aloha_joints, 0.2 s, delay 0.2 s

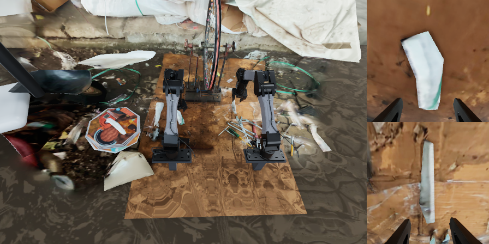R joints 5 147 113 -50 0 10, 496 -205 75, 9 2 -100, -10 -99 -3, 52. L joints -4 131 78 -33 2 -23, 399 222 54, 5 -2 -100, 32 -95 3, 68. Camera -496 191 1057, 62 0 -78, 0 -100 0
[-0.075, 2.291, 1.360, -0.580, 0.028, -0.402, 0.74, 0.079, 2.561, 1.969, -0.881, -0.003, 0.180, 0.56]

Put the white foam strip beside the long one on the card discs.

[-0.079, 2.307, 1.385, -0.626, 0.022, -0.419, 0.73, 0.097, 2.682, 2.137, -1.005, 0.009, 0.212, 0.55]
